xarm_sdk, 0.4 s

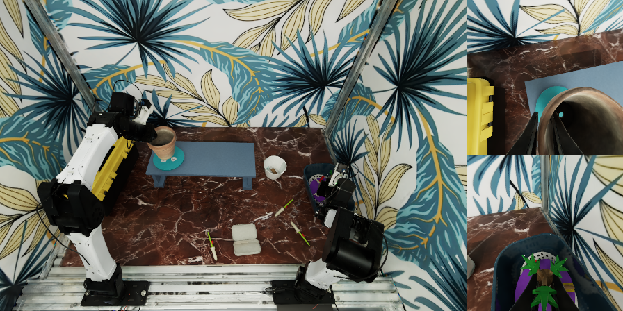R 377 -471 114, 87 -31 -38, -33 -94 0, 15. L 495 237 239, 55 -23 -80, -25 -96 10, 18. Camera -115 -56 882, 62 -2 -78, -1 -100 2
right.set_servo_cartesian([377.4, -470.6, 113.7, 179.4, -67.8, -18.6])
right.set_gripper_position(143)
left.set_servo_cartesian([495.0, 236.8, 238.9, 172.6, -36.3, -10.3])
left.set_gripper_position(166)

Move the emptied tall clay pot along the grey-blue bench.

right.set_servo_cartesian([377.1, -470.5, 113.7, 179.5, -67.9, -18.8])
right.set_gripper_position(0)
left.set_servo_cartesian([500.5, 232.6, 244.8, 171.6, -37.5, -10.3])
left.set_gripper_position(0)
